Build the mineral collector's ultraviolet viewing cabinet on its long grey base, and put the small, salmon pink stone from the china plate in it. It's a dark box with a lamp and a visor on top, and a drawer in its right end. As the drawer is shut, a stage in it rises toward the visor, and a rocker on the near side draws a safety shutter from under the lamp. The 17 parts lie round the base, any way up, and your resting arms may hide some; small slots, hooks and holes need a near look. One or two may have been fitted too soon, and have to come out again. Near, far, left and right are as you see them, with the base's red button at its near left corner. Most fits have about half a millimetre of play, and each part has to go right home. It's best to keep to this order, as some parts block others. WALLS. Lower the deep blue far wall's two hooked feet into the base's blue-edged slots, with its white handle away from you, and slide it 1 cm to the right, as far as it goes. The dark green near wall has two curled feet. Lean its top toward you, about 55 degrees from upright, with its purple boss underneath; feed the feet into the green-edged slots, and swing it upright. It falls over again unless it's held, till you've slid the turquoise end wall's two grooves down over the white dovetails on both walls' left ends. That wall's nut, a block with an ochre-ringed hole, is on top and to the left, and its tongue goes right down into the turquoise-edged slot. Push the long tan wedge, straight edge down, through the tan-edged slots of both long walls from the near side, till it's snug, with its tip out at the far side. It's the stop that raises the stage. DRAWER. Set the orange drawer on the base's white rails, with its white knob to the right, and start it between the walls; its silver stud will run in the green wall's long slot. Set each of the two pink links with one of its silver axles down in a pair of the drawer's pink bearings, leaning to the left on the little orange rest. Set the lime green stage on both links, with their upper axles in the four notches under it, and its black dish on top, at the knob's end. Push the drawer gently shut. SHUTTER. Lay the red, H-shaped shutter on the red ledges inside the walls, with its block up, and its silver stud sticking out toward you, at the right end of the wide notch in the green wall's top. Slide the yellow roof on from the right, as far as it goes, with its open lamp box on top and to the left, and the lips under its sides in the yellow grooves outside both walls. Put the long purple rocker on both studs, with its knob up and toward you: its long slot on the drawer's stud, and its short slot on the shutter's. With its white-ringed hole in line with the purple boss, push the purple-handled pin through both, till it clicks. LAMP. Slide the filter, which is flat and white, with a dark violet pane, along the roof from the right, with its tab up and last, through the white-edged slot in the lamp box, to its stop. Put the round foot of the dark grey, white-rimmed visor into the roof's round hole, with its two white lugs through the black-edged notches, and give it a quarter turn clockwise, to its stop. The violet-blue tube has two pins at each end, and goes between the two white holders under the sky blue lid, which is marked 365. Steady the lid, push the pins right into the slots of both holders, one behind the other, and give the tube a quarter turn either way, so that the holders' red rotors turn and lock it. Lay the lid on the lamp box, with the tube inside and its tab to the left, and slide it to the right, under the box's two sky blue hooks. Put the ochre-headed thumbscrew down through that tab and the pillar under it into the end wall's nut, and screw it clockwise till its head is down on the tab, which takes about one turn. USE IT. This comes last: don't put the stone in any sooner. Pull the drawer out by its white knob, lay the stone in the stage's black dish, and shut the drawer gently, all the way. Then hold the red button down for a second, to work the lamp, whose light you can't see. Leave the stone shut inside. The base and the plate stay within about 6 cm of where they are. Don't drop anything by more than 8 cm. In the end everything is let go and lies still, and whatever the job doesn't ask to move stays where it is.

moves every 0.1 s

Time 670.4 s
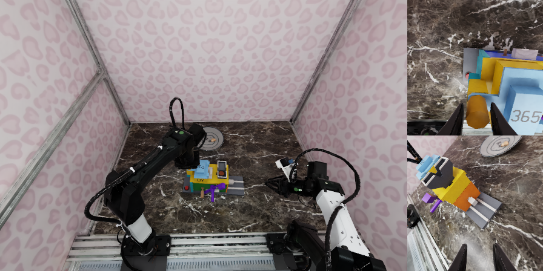C549 R566682334428554544568545558027 L481678350502599514600497505034

L493497500503455504500
L494498500502455504500
L493499499501455505500
L494498501501461505500
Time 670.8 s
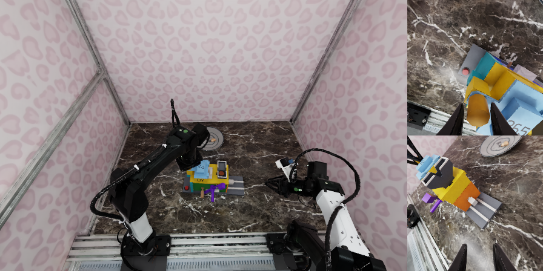C549 R566682334428554544568545558027 L481677350496599513586497550034

L495498502502468505500
L495499502502478505500
L495499502502486506500
L495498501502493506500
